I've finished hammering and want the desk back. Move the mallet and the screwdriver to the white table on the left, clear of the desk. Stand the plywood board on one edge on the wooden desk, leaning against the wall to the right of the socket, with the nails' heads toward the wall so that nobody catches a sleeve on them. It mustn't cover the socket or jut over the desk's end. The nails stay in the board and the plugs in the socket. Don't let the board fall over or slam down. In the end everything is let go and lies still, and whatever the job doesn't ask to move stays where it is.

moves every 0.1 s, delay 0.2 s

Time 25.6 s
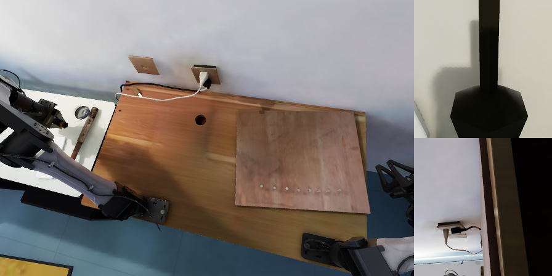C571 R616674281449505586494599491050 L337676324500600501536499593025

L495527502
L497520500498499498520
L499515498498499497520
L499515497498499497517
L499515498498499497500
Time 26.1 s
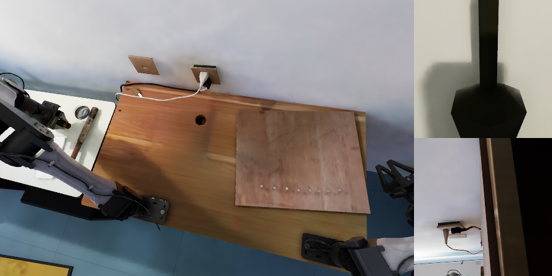C571 R616674281449505586494599491050 L335678325498600504535497594042

L499515498498499497500
L499515498498499497500
L499515497498499497500
L499515497498499497500
L500514498498500497500
L500510499
L501504501
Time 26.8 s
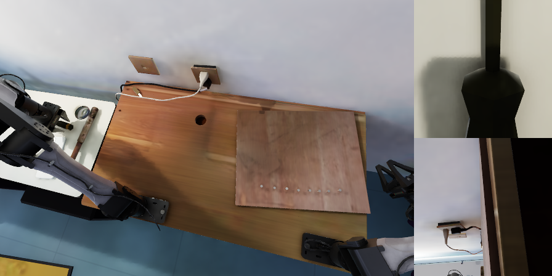C571 R616674281449505586494599491050 L335681324500600502534498594043

hold
hold
hold
L502481500
L503462500
L508442498500503500500
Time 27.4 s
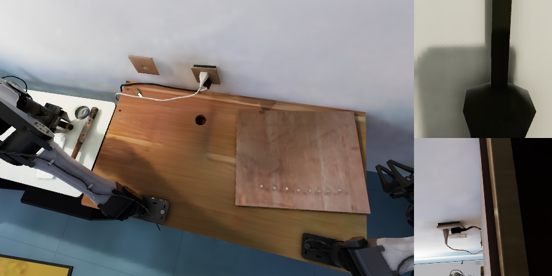C571 R616674281449505586494599491050 L335681325500600502534499594043

L515430495499505499500
L543438486498520499500
L566445480499535500500
L588459476500549500500
L592469480501556501500
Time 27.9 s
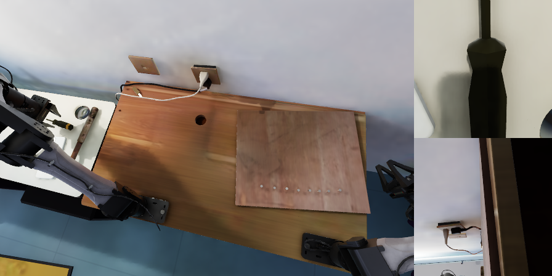C571 R616674281449505586494599491050 L341665323502600500544499590043

L586479483503558502500
L580485486505559502500
L578487487506559502500
L579488487507558502500
L580489487507557502500
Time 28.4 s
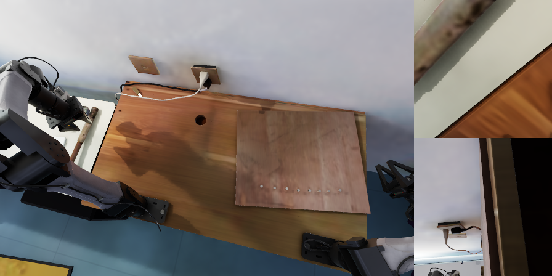C571 R616674281449505586494599491050 L380657316505600496592497540043

L580491486506556501500
L580494486506555500505
L580496484505553500505
L581498483504551499507
L581499484504550498505
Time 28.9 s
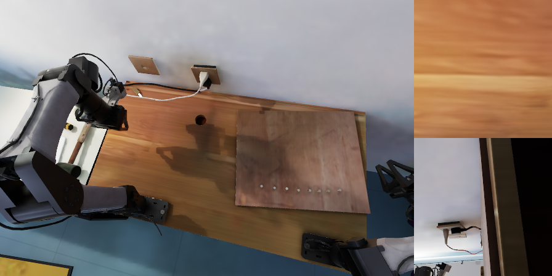C571 R616674281449505586494599491050 L416655313502600497594497466047

L580501485504547497508
L580503486504546497506
L583506489504545496510
L585507494503545495507
L587507502504545493512
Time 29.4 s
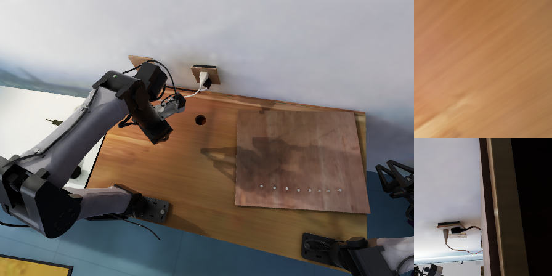C571 R616674281449505586494599491050 L452656305500600496553497415060

L588508507503546492509
L582514519502544492517
L576519530500543492513
L559531535499536493515
L547540535499531493509
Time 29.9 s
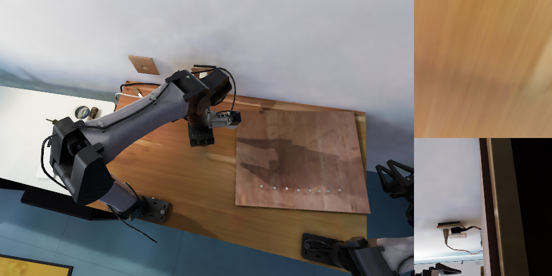C571 R616674281449505586494599491050 L486662308501600495499495400083

L528541521499521494505
L518537514500514494500
L511524507501508494500
L508519503501505495500
L504514499500504496500
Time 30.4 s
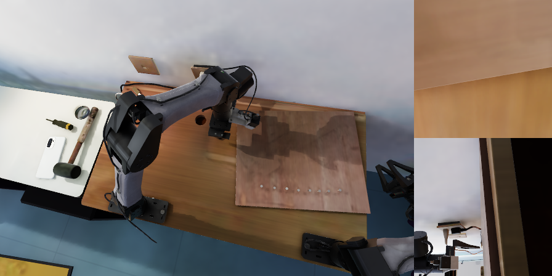C571 R616674281449505586494599491050 L497678317503600492476493403091

L503510498499503497500
L502507497499503498500
L501505497499502498500
L501505497499502498500
L501505496499502498500
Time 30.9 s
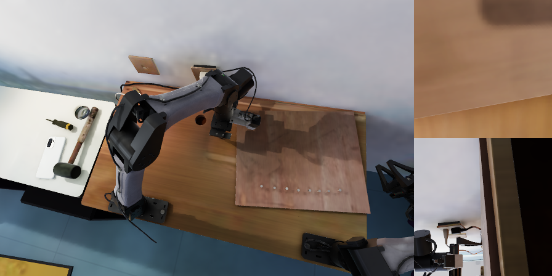C571 R616674281449505586494599491050 L498680318504600494474495403091

L500504496
L500502497
L500502497
L500502497
L501502497
L500502497
L501502497
L501502497
L501502497
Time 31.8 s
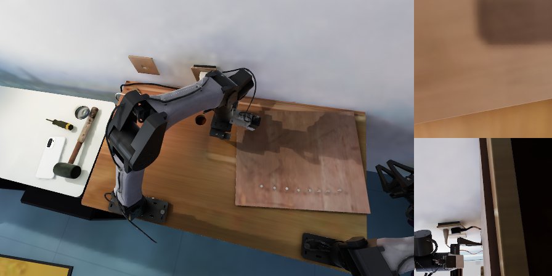C571 R616674281449505586494599491050 L498681317505600493473495404091

L500502497
L500502497
L500497497
L501492497
L504493497
L507494496
L512494496
L517495496
L523495495
